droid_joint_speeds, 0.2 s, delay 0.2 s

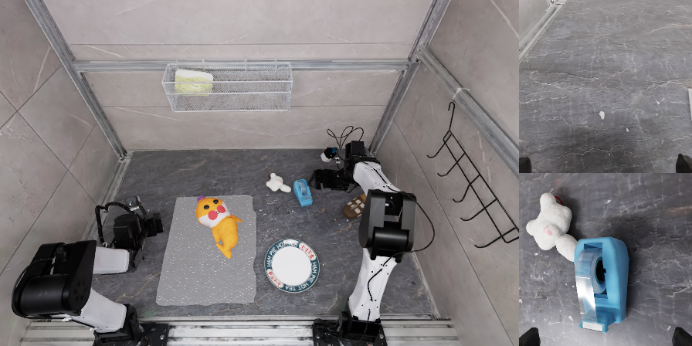R joints -6 116 90 -42 -30 -11, 475 -278 107, 38 46 -80, 25 -89 -39, 87. L joints 5 89 18 42 -9 -2, 362 359 64, 84 23 -48, 24 -97 -5, 94. Camera -125 -56 881, 65 0 -76, 0 -100 0

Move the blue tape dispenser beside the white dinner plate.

[0.01, -0.01, -0.03, 0.04, 0.01, 0.02, 0.09, 0.00, 0.00, 0.00, 0.00, 0.00, 0.00, 0.00]
